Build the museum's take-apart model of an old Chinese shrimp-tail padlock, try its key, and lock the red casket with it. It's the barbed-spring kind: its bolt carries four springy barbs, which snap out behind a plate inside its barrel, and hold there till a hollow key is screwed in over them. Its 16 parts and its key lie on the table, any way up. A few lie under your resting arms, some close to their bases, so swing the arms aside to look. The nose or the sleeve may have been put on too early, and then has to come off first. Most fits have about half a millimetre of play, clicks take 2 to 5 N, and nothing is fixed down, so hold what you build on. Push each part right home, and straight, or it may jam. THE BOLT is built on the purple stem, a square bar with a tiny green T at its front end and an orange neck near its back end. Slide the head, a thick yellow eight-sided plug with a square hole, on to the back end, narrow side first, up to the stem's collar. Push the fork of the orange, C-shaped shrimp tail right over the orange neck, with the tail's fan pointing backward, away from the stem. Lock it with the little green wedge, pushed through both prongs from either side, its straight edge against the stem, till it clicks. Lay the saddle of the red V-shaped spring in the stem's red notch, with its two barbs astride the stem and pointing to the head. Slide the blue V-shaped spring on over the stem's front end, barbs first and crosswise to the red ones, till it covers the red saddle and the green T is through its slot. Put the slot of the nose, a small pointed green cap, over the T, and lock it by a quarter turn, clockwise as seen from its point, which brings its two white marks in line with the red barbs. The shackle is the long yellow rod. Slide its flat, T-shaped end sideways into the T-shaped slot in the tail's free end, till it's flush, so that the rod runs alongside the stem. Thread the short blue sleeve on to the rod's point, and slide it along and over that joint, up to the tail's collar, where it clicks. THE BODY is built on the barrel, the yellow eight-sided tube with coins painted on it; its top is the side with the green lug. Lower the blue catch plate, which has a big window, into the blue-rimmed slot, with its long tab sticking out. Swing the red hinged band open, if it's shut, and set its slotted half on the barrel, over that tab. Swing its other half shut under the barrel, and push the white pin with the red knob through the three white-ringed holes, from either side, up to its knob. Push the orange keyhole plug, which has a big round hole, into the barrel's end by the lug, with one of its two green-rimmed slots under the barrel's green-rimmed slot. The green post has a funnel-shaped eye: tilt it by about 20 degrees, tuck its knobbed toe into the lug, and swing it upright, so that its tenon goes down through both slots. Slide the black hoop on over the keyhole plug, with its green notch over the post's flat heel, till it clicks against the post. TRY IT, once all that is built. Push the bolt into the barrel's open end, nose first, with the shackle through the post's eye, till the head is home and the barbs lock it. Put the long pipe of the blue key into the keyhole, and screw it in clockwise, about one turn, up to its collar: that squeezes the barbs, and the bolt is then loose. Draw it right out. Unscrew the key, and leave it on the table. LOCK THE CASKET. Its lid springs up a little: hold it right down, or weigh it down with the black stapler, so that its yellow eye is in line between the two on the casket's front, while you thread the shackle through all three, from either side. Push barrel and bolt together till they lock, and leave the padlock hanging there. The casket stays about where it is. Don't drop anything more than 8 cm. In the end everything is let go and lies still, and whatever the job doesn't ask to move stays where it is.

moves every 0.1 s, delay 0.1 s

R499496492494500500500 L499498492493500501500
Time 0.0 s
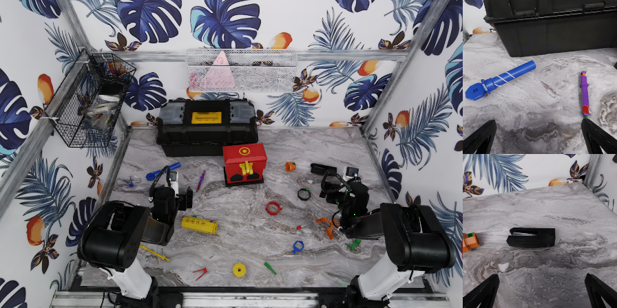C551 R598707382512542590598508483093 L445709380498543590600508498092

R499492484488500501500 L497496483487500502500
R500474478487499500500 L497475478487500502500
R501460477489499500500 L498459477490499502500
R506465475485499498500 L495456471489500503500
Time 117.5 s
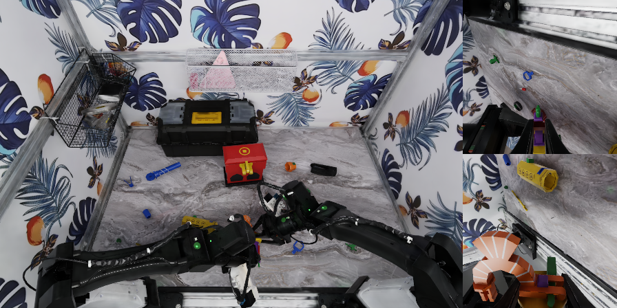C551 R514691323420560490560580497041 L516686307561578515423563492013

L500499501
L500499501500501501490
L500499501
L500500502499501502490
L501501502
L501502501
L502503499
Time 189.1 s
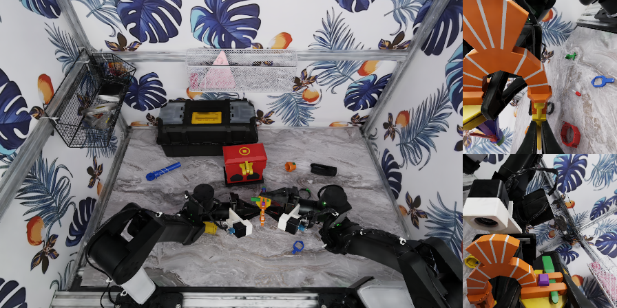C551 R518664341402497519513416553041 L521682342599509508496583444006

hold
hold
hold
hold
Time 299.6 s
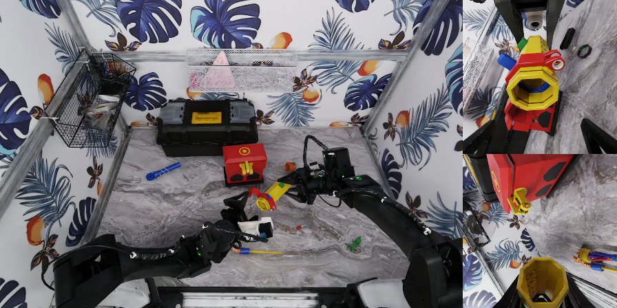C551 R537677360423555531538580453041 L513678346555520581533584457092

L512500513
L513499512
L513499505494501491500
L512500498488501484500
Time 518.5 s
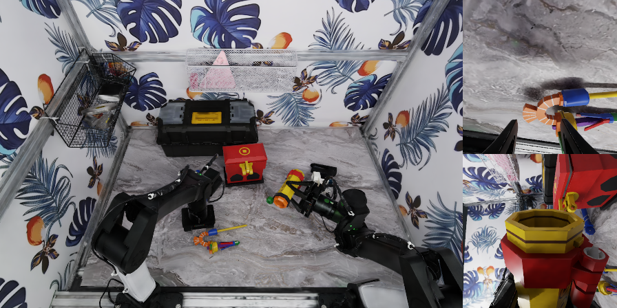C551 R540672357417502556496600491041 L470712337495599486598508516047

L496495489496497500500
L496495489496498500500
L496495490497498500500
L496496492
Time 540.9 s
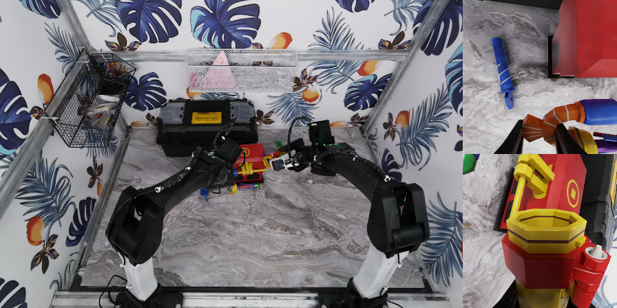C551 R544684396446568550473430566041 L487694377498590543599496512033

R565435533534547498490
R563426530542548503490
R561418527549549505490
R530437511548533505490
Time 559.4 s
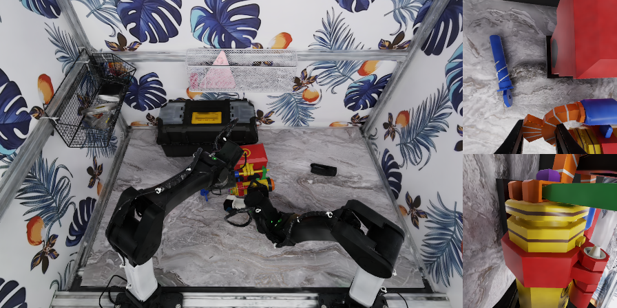C551 R518696374489536593490407535041 L487695376498590543599496511033

R491500501
R492500501
R492500501
R493500501
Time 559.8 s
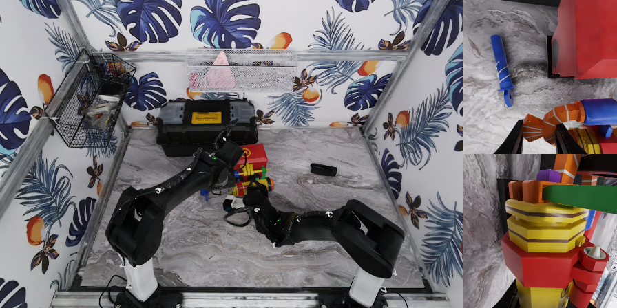C551 R517696374490537592489407536041 L487695376498590543599497511033

R494501501
R495500501 L503500500
R495500501 L503500500
R496500500 L503500500
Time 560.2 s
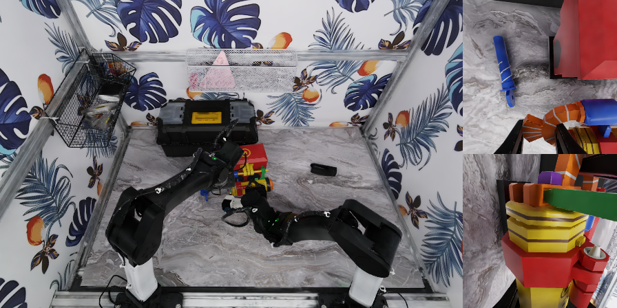C551 R517696374491537593489407536041 L487695376497590543599498512033

R497500500 L504500500
R497499500 L504500500
R498499500 L504500500
R498499500 L504500500
R498499500 L503500500
R498500500 L503500500
L503500500
L503500500
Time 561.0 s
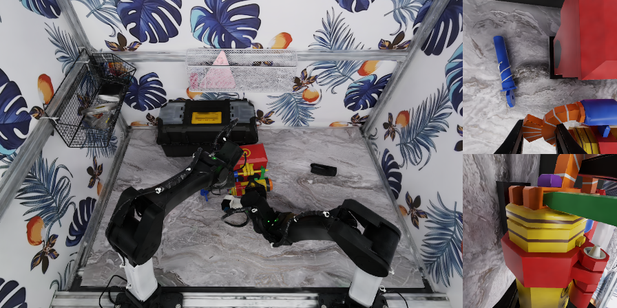C551 R516697374491536593489407535041 L486695376497590543599498512033

L503500500
L503500500
L503500500
L503500500
L503500500
L502500500
L502500500
hold
R499500500500500500514
R500500500500500500512
R500500500500500500511
R503503499
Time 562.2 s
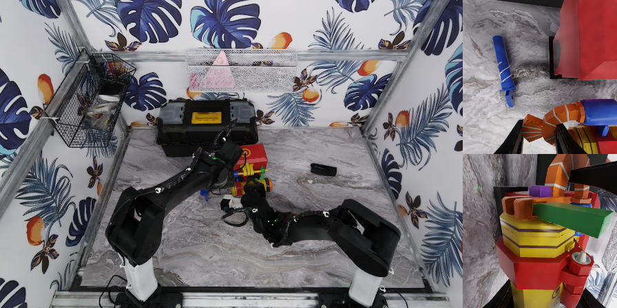C551 R515696374489535593491407535053 L487695376497590543599498512033

R504503499499501497500
R504503499499501498500
R503504499
R503503499
R503504499
R503503499
R503503499
R503503499
R503503499
R503503500
R503502500
R503502500
R502502500
R502502500
R502502500
R502501500
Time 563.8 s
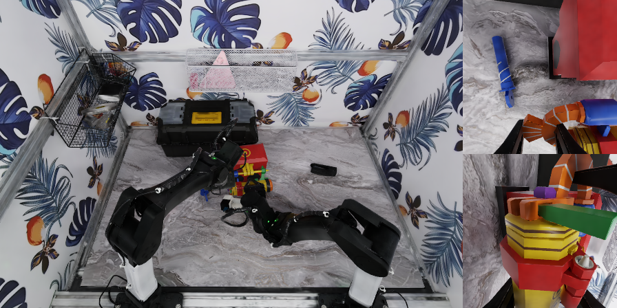C551 R515696374489536593491407535053 L487695376497590543599497512033

R502501500
hold
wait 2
R511500484498504497500
R520498468497507494500
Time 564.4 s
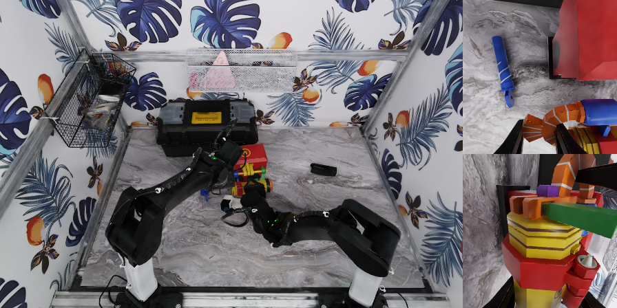C551 R516697374490537592490407536053 L487695376497590543599497512033

R529483463499510496500
R534468467501512500500
R545470487503514503500
R553481500503514504500
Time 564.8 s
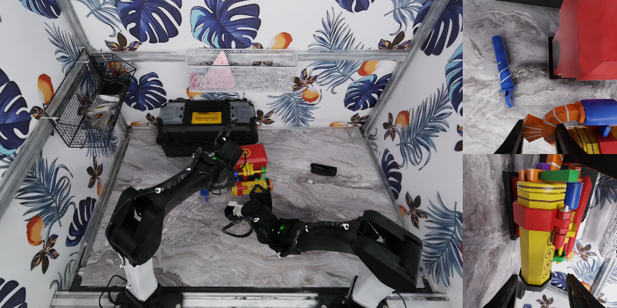C551 R522689364496536593491407536053 L487695376497590543599497512033

R557504507501513501500
R558516511499513500500
R552518508499511500500
R545514505500509501500
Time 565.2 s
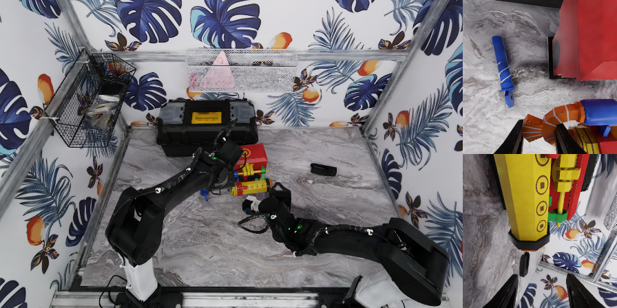C551 R539690365510536593496407537053 L487695376497590543599497512033

R527505503501505502500
R511499503501502503500
R500496502501499503500
R499496502501499503500
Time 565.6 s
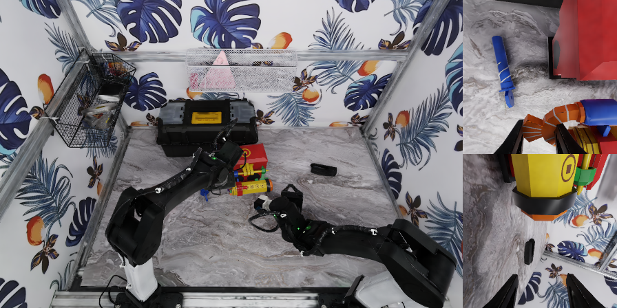C551 R549693366517537591498407538053 L487695376497590543599497512033

R499496502501499503500
R499497502501499503500
R499497501
hold
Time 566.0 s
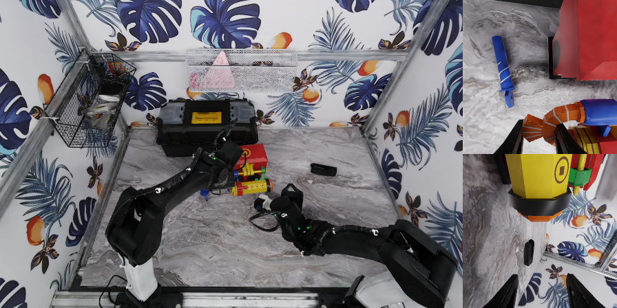C551 R548692366516537592499407537053 L487695376497590543599497512033

hold
hold
R501502500
R501502500
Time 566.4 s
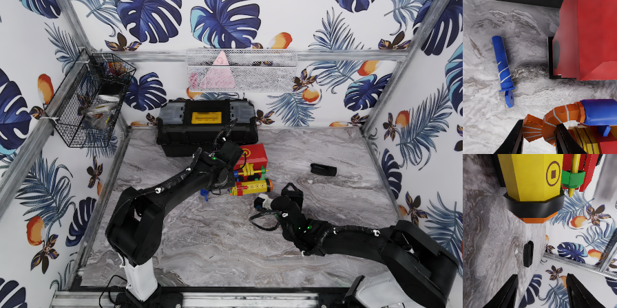C551 R548692366515536592500407537053 L487695376497590543599497512033

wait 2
L500501501506501501490
L500501502513500502490
L499502504518500503490
L498500505520500505490
L498500505521500505490
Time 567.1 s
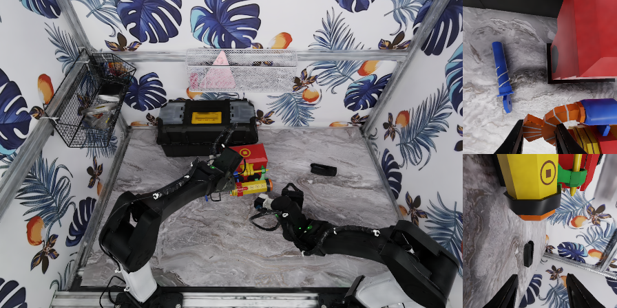C551 R548692366515536592501407537053 L487696376498584554599495512033

L498499506521500506490
L498499506521500506490
L498498506521500506490
L498498506521500506490
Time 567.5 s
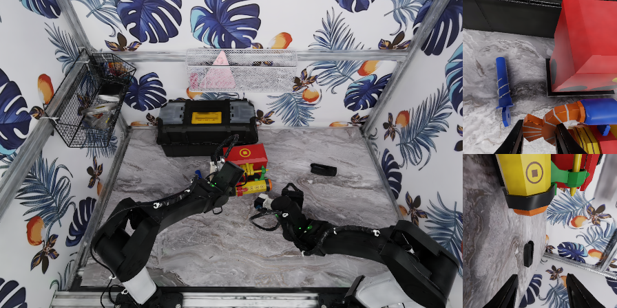C551 R548692366515536592501407537053 L487696377496570571599494512033

L498498507521500507490
L498497507521500507490
L498497507521500507490
L498496507522499507490
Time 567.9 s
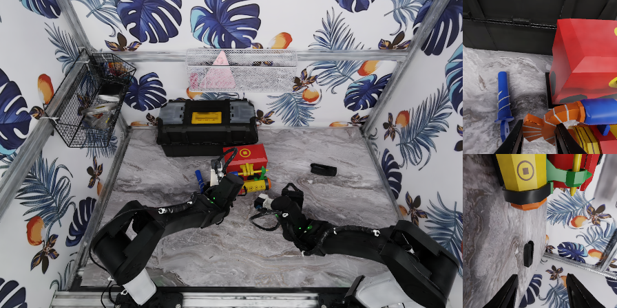C551 R548692366515536592501407537053 L487697378494554584599495510033

L499496507523499507490
L499495506517499506490
L499495505510499505490
L499495504505499505490
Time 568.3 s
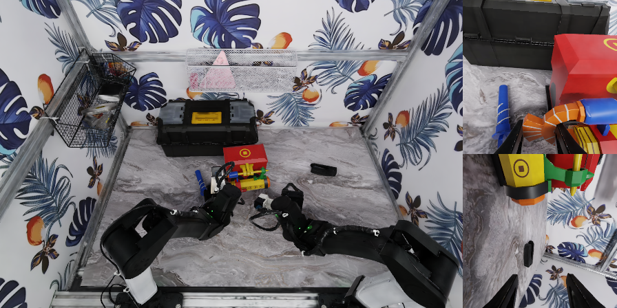C551 R548692366515536592500407537053 L486697379493536593599496509033

L500496503503499504490
L499498502502498503490
L499498502501498502490
L499498501
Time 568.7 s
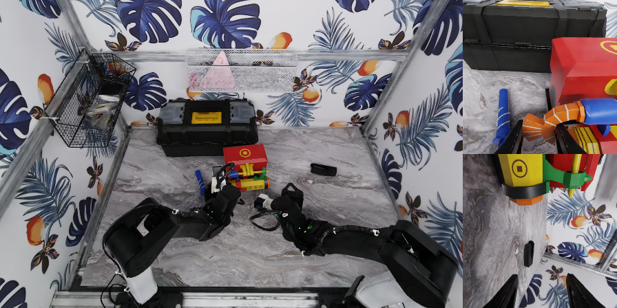C551 R548692366515536592500407537053 L487696380493534594600498509033

L499499501
L499499501
L499499501
L499499502
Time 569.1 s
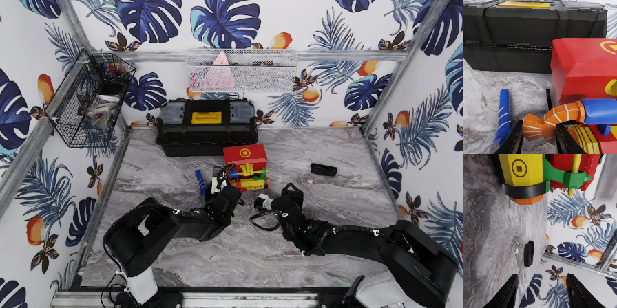C551 R548692366515536592500407537053 L486696379492533594600498509033

L499499502
hold
hold
L500500500500500500516
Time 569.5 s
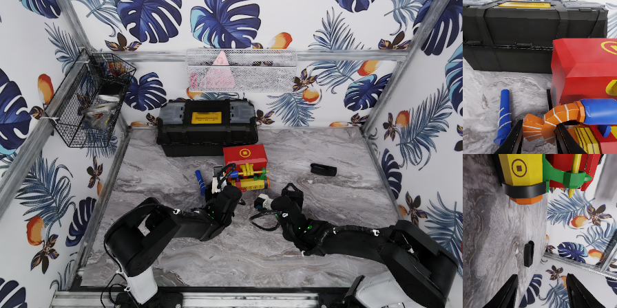C551 R548692366515536592500407537053 L486696380491533594599499510033

L501500499500501500516
L501500499500501500515
L499504497
L499505497
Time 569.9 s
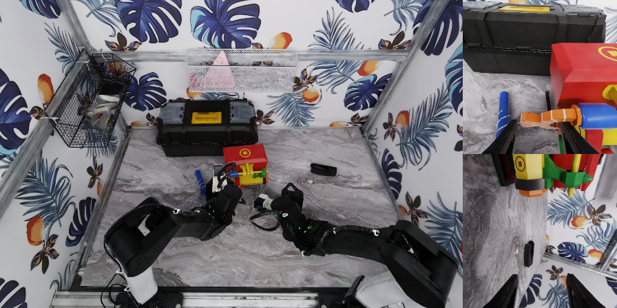C551 R548692366515536592500407537053 L487695380491532594599498510048

L498505497
L498505497
L498505497
L499505497
L498505497
L498505497
L498505497
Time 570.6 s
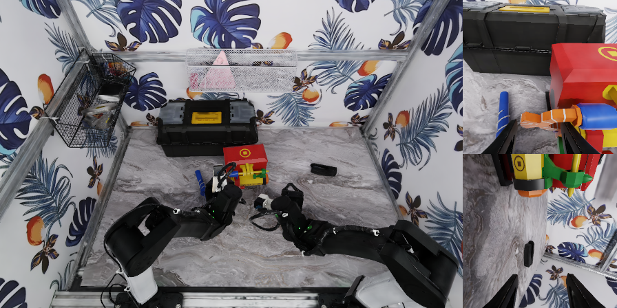C551 R548692366515536592500407537053 L487695380491532594599498510048

L499504498
L500502499
L500502499
L500502499
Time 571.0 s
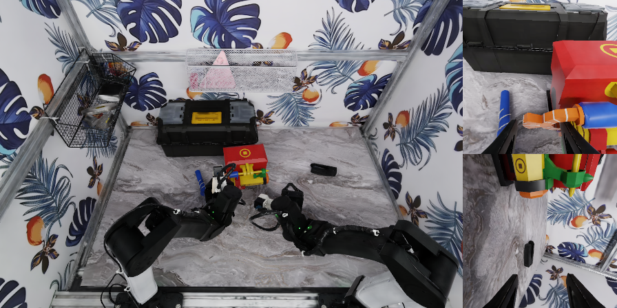C551 R548692366515536592500407537053 L486696380491533594599498510048

L500502499
hold
hold
hold
R514510502489504507500 L494499479498497503500
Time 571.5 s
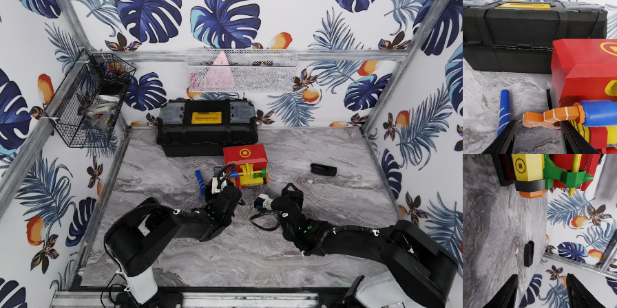C551 R548692366515536592500407537053 L486696379491533594600498510048

R527520504478508515500 L487498459496495507500
R542514505473516523500 L467499448494491513500
R545500503473521531500 L448502449494488517500
R545491493475524534500 L428518453487488526500
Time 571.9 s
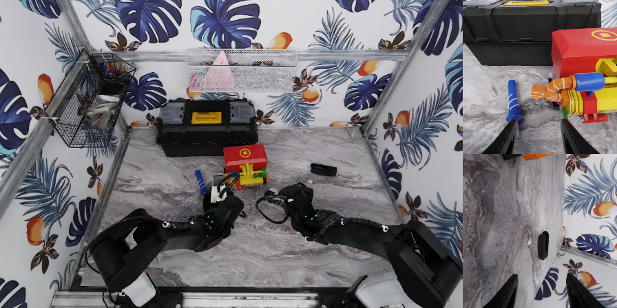C551 R560696370521553582517415550053 L484695368490536593599504509048

R546490483475526535500 L418532454479490533500
R544491470476527535500 L420531463466495531500
R540490461476529535500 L421526472455497528500
R533486453478530535500 L431509477448501514500
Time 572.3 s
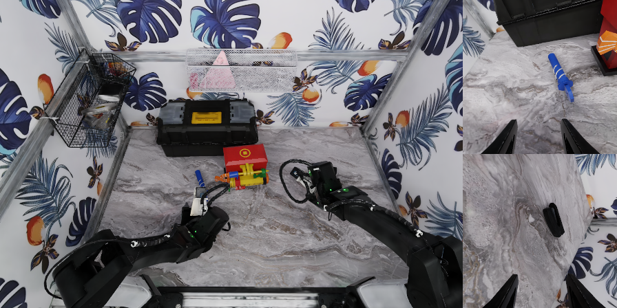C551 R578691369523574564558437552053 L461700357472548583594531514048

R528481448479531535500 L445496478443505501500
R522478445481531534500 L455476471448507487500
R517475444483531533500 L462465462454508477500
R509475446486528530500 L473461452464509473500
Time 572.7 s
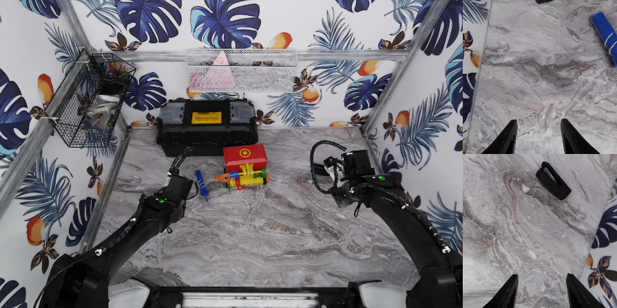C551 R591684358516588545588467533053 L439693357469579553594533506048

R503476448488526528500 L484459449472508472500
R501476457492522523500 L492461455483506476500
R501475466495519519500 L493461465491503480500
R497482477497512513500 L500476475494503486500
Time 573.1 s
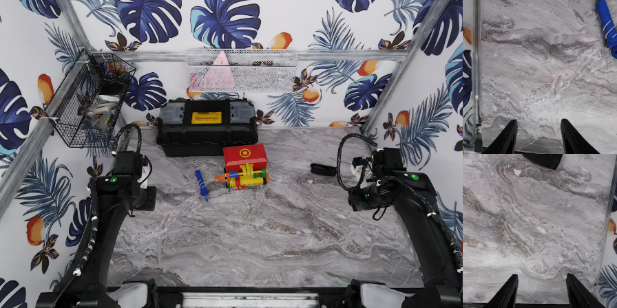C551 R597677347507593535599490508053 L428678348489592537599511503048

R493488484498506509500 L506488483495503491500
R491493488498502507500 L509498488495504494500
R492493491499501505500 L507499492496503496500
R493493493500501504500 L505498496498502498500
